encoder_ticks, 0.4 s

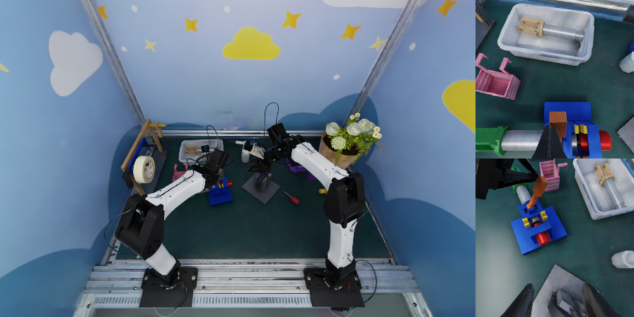R joints 26 115 105 -50 -34 -44, 401 -8 193, 13 69 -71, 98 -19 1, 47. L joints -30 93 69 -32 -31 -37, 390 181 161, 68 21 -71, 29 -96 -1, 0. Camera -142 54 870, 65 0 -76, 0 -100 0
2340,3356,3241,1479,1658,1542,47,1709,3101,2830,1679,1696,1630,0

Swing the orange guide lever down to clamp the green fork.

2340,3356,3241,1479,1658,1542,47,1757,3188,2889,1668,1784,1662,0
